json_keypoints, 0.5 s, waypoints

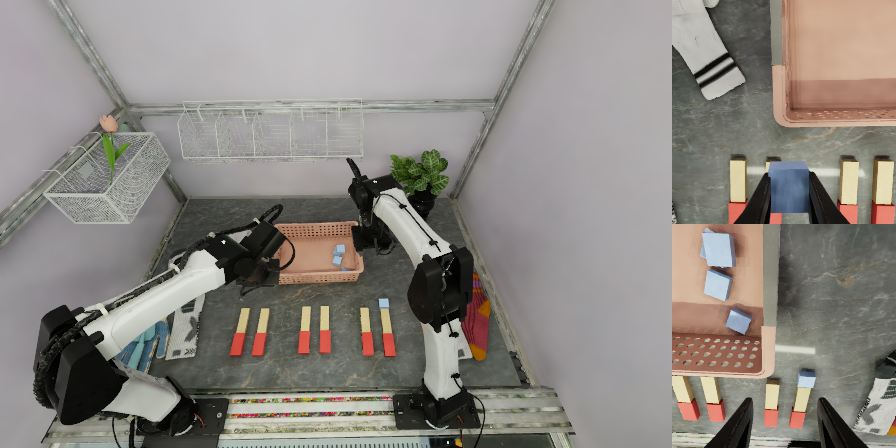R 372 -163 147, -2 0 -100, 8 -100 0, 48. L 302 126 145, 37 2 -93, 0 -100 -2, 26. Camera -50 -63 790, 64 -1 -77, -2 -100 0
{"right": {"points": [374.3, -163.2, 267.2, 369.5, -129.2, 147.3, 374.7, -196.9, 147.2]}, "left": {"points": [257.0, 123.0, 256.0, 301.8, 102.7, 144.1, 301.6, 148.7, 145.2]}}

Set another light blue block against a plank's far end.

{"right": {"points": [424.4, -101.3, 253.8, 445.5, -68.7, 135.3, 452.0, -136.0, 137.3]}, "left": {"points": [237.1, 148.9, 184.1, 283.4, 136.5, 73.6, 283.7, 156.5, 73.3]}}
